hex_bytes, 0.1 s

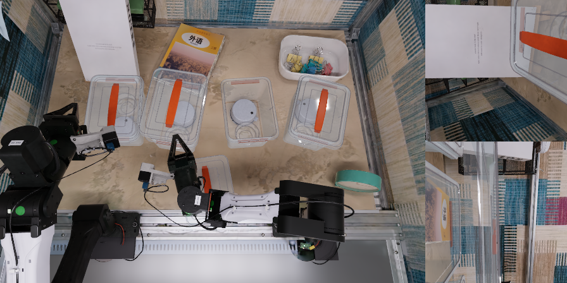R -78 679 211, -27 2 96, -1 -100 2, 10. L -303 595 238, 0 50 87, -1 87 -50, 62. Camera 877, 2 96 30, 100 -3 0

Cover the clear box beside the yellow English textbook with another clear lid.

8047C67FC800800800FFF8008008008008008004C8
